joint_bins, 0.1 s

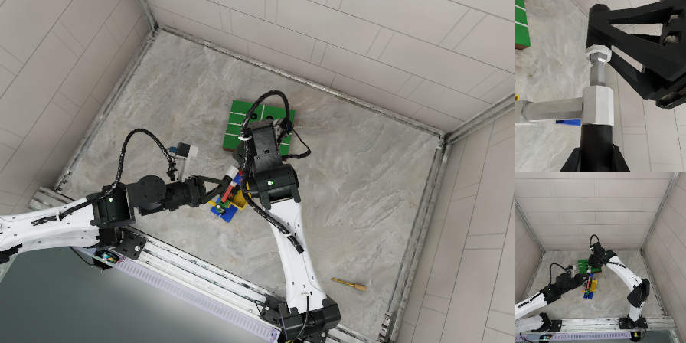R joints 37 102 107 -59 -8 57, 350 -7 273, 37 45 -81, 17 82 54, 21. L joints -50 62 46 -4 -3 -70, 246 17 273, 64 -69 -35, -6 -49 87, 21. Camera 128 -128 1012, 24 10 -97, 40 -92 0

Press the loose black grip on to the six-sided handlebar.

128 128 128 128 128 128 0 128 128 128 128 128 128 0
